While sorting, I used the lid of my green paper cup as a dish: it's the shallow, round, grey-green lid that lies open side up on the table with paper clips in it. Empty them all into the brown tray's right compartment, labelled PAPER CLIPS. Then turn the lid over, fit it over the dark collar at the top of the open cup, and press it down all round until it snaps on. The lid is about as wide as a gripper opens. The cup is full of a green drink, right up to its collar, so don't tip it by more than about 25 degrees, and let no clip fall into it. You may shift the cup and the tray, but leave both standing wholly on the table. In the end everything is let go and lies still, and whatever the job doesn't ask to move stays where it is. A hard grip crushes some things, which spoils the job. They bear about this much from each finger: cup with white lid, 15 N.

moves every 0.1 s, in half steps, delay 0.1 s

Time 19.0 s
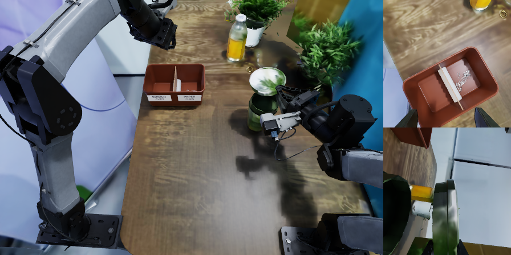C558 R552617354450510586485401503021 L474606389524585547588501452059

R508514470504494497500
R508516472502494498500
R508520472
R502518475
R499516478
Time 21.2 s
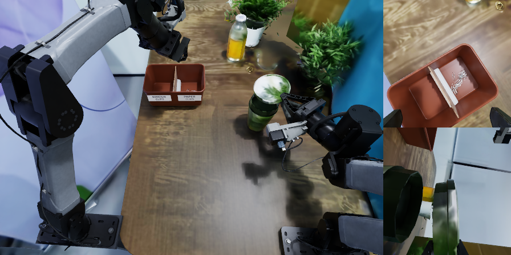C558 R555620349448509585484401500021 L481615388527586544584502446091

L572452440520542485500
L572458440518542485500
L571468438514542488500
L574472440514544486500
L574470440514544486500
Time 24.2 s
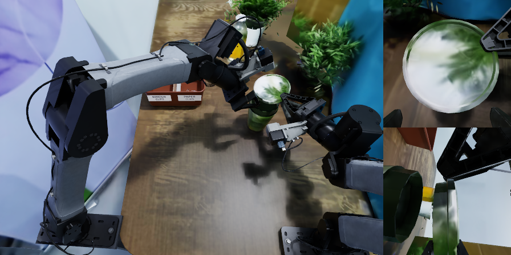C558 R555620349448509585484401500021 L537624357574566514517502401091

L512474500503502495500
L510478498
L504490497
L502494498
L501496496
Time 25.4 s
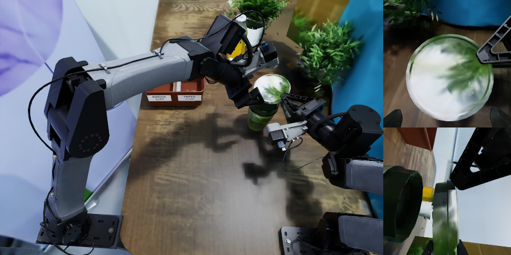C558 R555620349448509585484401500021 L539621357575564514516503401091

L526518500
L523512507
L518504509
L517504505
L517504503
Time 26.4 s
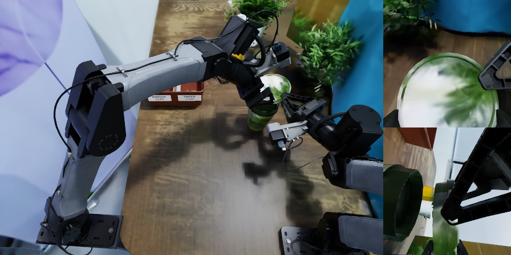C558 R555620350448509585484401500021 L546622357575564514516503401091

L508506497
L506506497
L506506497
L506506497
L506506497
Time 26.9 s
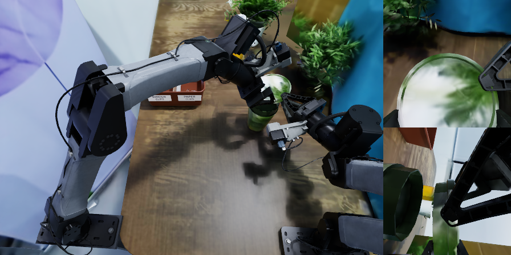C558 R555620350449509585484401500021 L547622358575564514516503401091

L505506495
L503506495
L503506495
L501506496
L501504496
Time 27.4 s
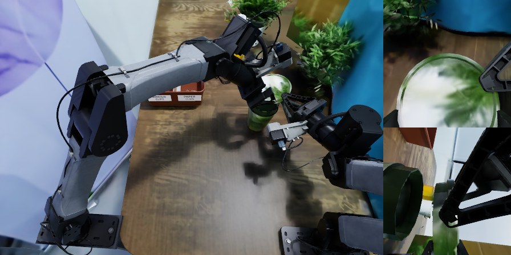C558 R555620350449509585484401500021 L547622358575564515517503401091

L501504496
L501504496
L501504496
L499504496
L499504496
L499504496
L499504496
L499504496
L499504496
L499504496498500500495
L499504496498500500495
L499504496498500500495
L499502496498500500495
L500502498498500500495
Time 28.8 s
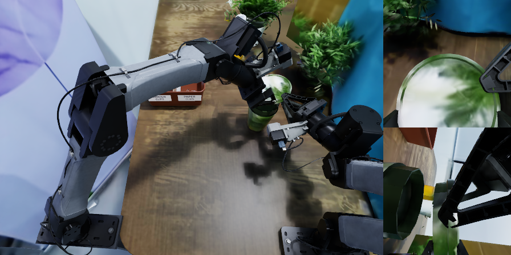C558 R556620349449509585484401501021 L547622358575564515517503401090

R498500500500500500519 L500500498500500500507
R498500500500500500519
R505500493500502500510 L496498503
R512500486 L491492520502494500500
R521498468 L475490522504494499500
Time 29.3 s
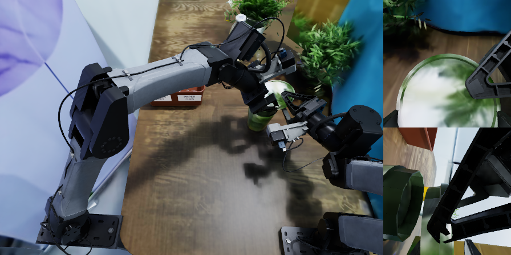C558 R555620349448509585484401500039 L549624354575565511513501401090

R526500458 L468488515504494499500
R523500466 L464488514504494499500
R518492471501500496521 L462478518506492501500
R518494475497500492521 L463474524508490501500
R518494475497500490510 L467472523508492499500
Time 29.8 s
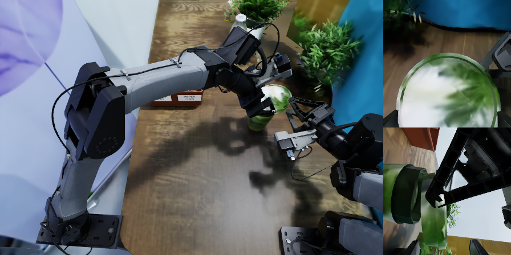C558 R559620342448511585485401503054 L547626352575565509513499401090

R515492481498500490500 L472470516510494498500
R514488486501500492500 L474468516510494498500
R515484490503502491500 L476468514510494498500
R515482494503502491500 L476468516510494498500
R517480493503502491500 L476468518510494498500
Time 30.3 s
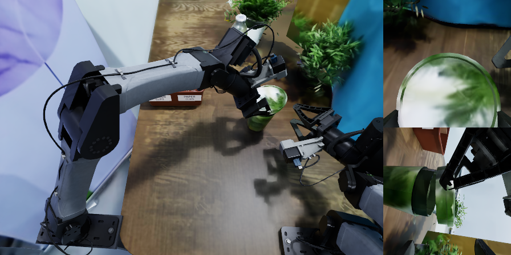C558 R561622337447518583482402509059 L544627352575566509514498401090

R514480498503502491500 L479466519510494497500
R510478502505502493500 L481466519510496497500
R509480507507502495500 L483466519510496497500
R509484507505502495500 L485464519510496497500
R509486507503504495500 L484464517510496497500
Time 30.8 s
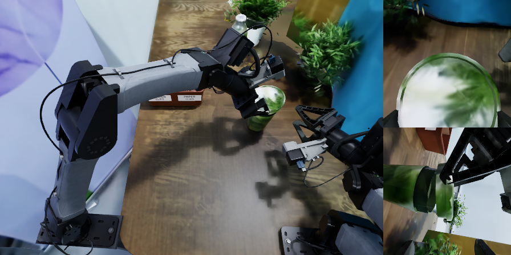C558 R561621336447519583480403510059 L543627352575566510514498401090

R509486509503504495500 L488464516510496497500
R509488507 L492470511508498497500
R509494505 L497482507506498499500
R507500503 L499494504
R504500501
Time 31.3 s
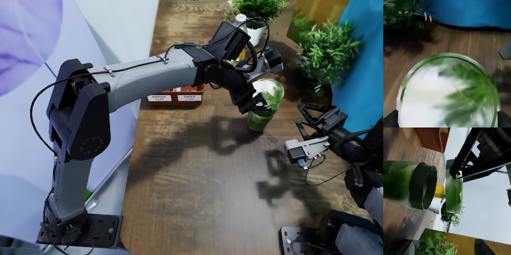C558 R562619336448519583478403508059 L541623354575564513516502401090

hold
hold
hold
hold
hold
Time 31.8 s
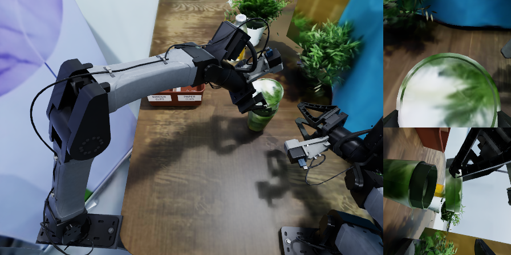C558 R562619336448519584478403509059 L541623354575565514516503401090

L502508502503500504500
L503514504503500506500
L503518504503500506500
L507522503
L508526501
L508530499
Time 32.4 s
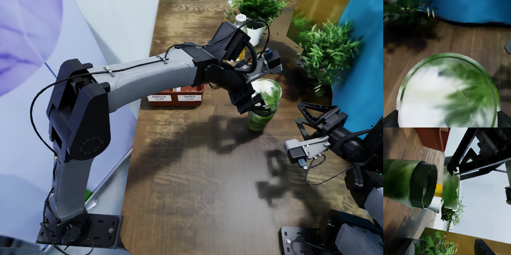C558 R562619336448519584478403509059 L540623355574566515517504402090

L508536499
L505542495
L503548493
L503550493497502505500
L507544495497502505500
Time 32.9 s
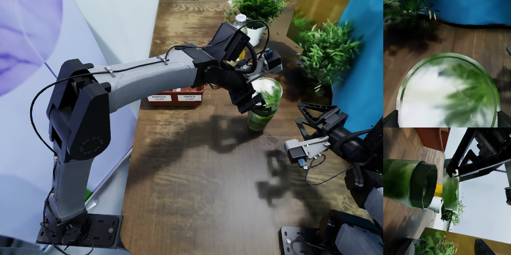C558 R562619336448519584478403509059 L541623355575564517517506402090

L507544495497502507500
L511542494495502507500
L514542496495500505500
L518542497495500505500
L520542499495500505500
L520540499495500507500
L522538497495500507500
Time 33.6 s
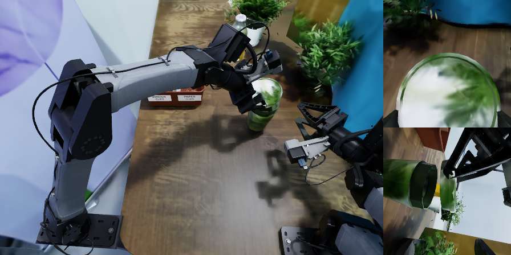C558 R562619336448519584478403509059 L541624356574565517517507402090

L519536495495502509500
L519538493494502511500
L519540491494502513500
L519540491496502513500
L519540491496502513500
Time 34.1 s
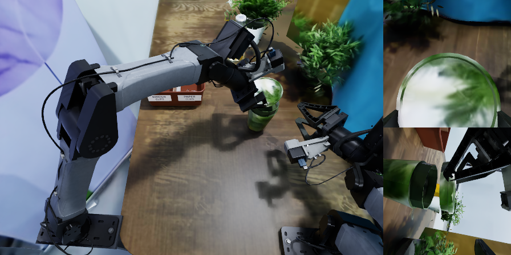C558 R562619336448519584478403509059 L542624357571568517518506402090

L517542493496504513500
L517542493496504513500
L517542493496504513500
L517542491496502513500
L519542491496504513500
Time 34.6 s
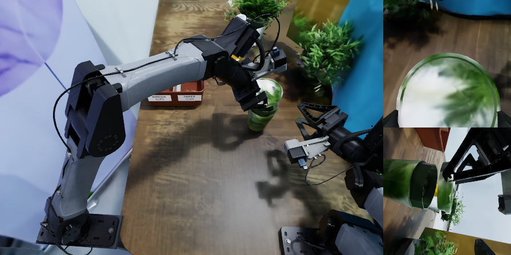C558 R562619336449519584478403509059 L542625357567572516518506402090

L517542491496504513500
L517544491498504512500
L515546492498502512500
L515546490496502511500
L515552490495504509500
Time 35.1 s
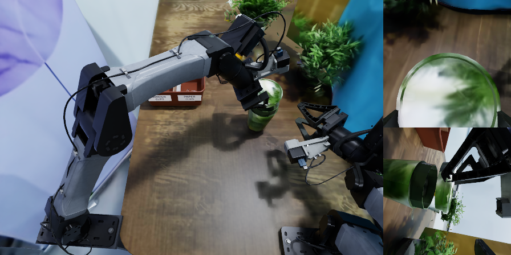C558 R562619336449519584478403509059 L542625357563576516517506402090

L515556492497504507500
L513554490497504507500
L513554490495504507500
L510556488495502509500
L510556488495502509500
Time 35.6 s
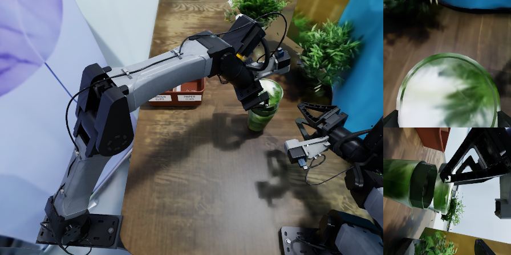C558 R562619336449519584478403509059 L542625357563576516517507402090

L510554488493502509500
L512556486493504507500
L510546488495504507500
L505528493
L498518500
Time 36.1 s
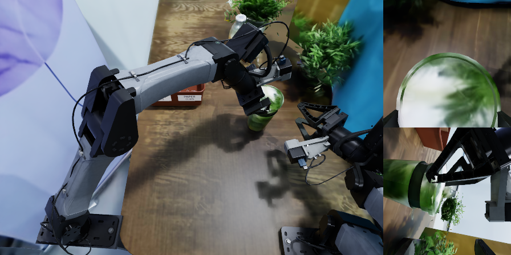C558 R562619336449519584478403509059 L544631355561578514515505401090

hold
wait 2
L498508500
L496516501
L496516499
L489522496
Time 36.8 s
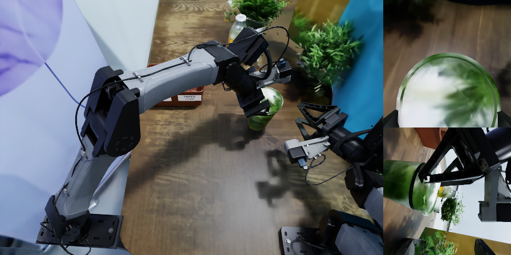C558 R562619336449519584478403509059 L545633356562577514515506401090

L485528496
L483532495
L481538495495498505500
L481538495495498507500
L481540493493498507500
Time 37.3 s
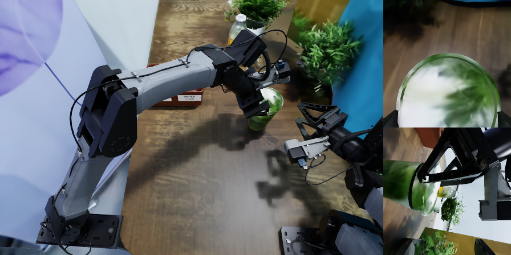C558 R562619336449519584478403509059 L545633356563576515515507401090

L481544493493498507500
L481544493493500509500
L483544493491500509500
L483544493491500509500
L483544493491500509500
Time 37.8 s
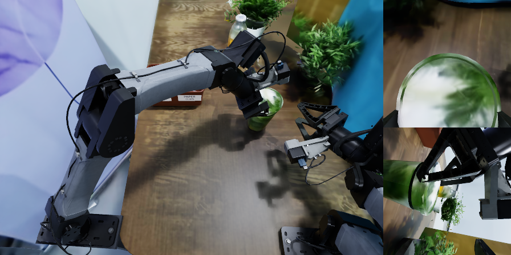C558 R562619336449519584478403509059 L544633356564575516515508401090

L483544493491500509500
L483544493491500509500
L485540492493498509500
L487532496493498507500
L487532496493498507500
L487532496493498507500
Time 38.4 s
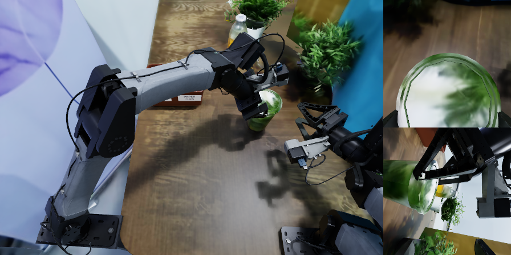C558 R562619336449519584478403509059 L544634355564575515515507401090

L487530496495498507500
L487532496493498509500
L485532494493498509500
L488528498495498507500
L487530496495498507500
L488528498495498507500
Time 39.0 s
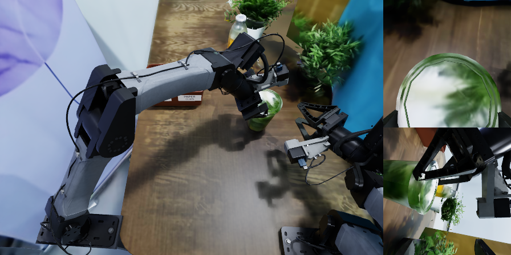C558 R562619336449519584478403509059 L544634355564575515515507401090

L487528496495498507500
L487528496495498509500
L487528496495498509500
L487528496495498509500
L487528496495498507500
L487526496495498507500
L487526496493498507500
L494512499493498507490
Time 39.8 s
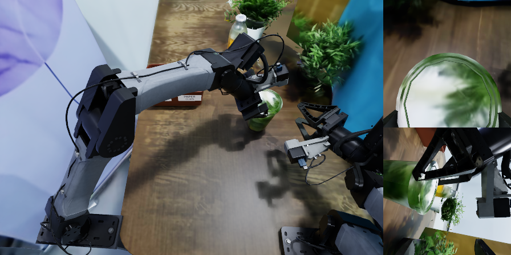C558 R562619336449519584478403509059 L544634355564575515515508401090

L498498500493498507490
L501498504495498507514
L505498505
L505498505
L514476514507498491500
